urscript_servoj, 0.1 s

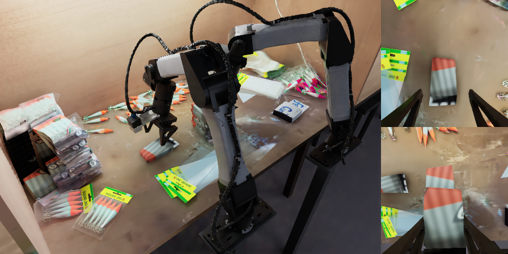R joints 46 110 98 -66 13 44, 312 40 147, 30 -1 -95, 1 -100 2, 62. L joints -5 117 89 -65 -18 -100, 377 247 68, -1 31 -95, 100 8 1, 82. Camera -257 588 705, 61 -47 -65, -61 -79 -1
servoj([0.8009, 1.9160, 1.7057, -1.1534, 0.2245, 0.7705]) # right
rq_move(86) # right
servoj([-0.0900, 2.0362, 1.5547, -1.1327, -0.3155, -1.7512]) # left
rq_move(30) # left

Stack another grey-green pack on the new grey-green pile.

servoj([0.8013, 1.9110, 1.7207, -1.1432, 0.2387, 0.7673]) # right
rq_move(116) # right
servoj([-0.0901, 2.0467, 1.5511, -1.1402, -0.3359, -1.7602]) # left
rq_move(28) # left
